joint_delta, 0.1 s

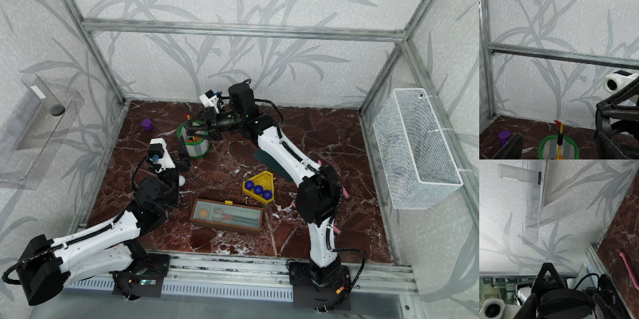R joints 37 117 110 -14 -62 61, 343 132 329, -17 97 -18, 20 -15 -97, 44. L joints -47 56 30 41 -54 6, 292 183 334, 98 12 16, 10 -99 11, 64. Camera -139 -43 972, 51 3 -86, 6 -100 0

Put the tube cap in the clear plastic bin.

R502500500500500500456 L463529487579475519500
